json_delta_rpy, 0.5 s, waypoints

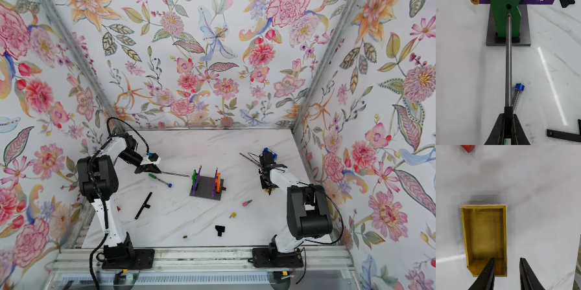R 316 -346 58, 26 -37 -89, -1 -93 38, 28. L 369 243 103, -13 -69 -71, -98 18 0, 9. Camera -120 -61 901, 64 0 -77, -1 -100 0

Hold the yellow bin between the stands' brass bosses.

{"right": {"position": {"x": 5.9, "y": -2.8, "z": -12.4}, "rotation": {"roll": 0.1, "pitch": 0.0, "yaw": 1.0}}, "left": {"rotation": {"roll": 0.0, "pitch": -0.1, "yaw": 0.1}, "grip": 0.00}}
